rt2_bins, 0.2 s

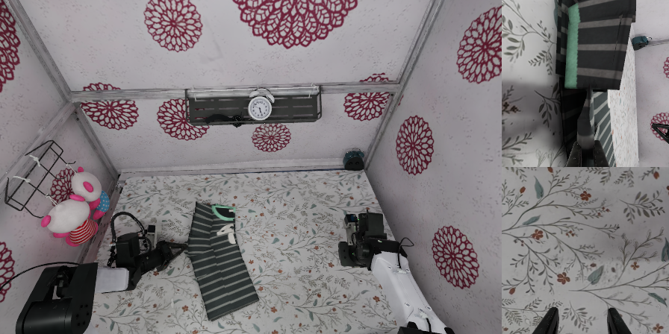R 292 -347 98, 40 0 -91, -1 -100 0, 40. L 360 198 49, 54 -73 -41, 4 -47 88, 11. Camera -61 -44 887, 69 -1 -72, -3 -100 -2

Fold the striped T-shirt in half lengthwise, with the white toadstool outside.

0 128 128 128 128 128 128 144 128 128 128 128 128 128 255
